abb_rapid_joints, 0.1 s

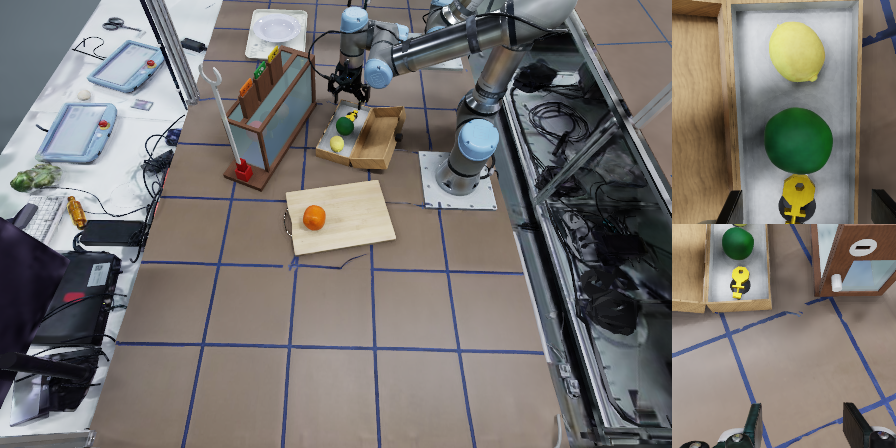R joints 80 -115 120 -102 -66 -77, 376 -188 293, 16 39 -91, 93 -37 0, 58. L joints -103 -90 -120 -60 90 -82, 399 150 137, 0 0 -100, 94 -33 0, 84. Camera 457 1128 1017, -2 -49 -87, -100 -2 4
T_ROB_R: MoveAbsJ [80.4,-114.7,120.0,-102.4,-65.6,-76.7], vmax, fine, tool0;
T_ROB_R: g_MoveTo 58.2;
T_ROB_L: MoveAbsJ [-102.5,-89.6,-120.3,-59.8,90.3,-82.0], vmax, fine, tool0;
T_ROB_L: g_MoveTo 83.5;

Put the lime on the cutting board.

T_ROB_R: g_MoveTo 58.0;
T_ROB_L: MoveAbsJ [-99.8,-95.2,-125.9,-48.9,90.3,-79.3], vmax, fine, tool0;
T_ROB_L: g_MoveTo 84.4;
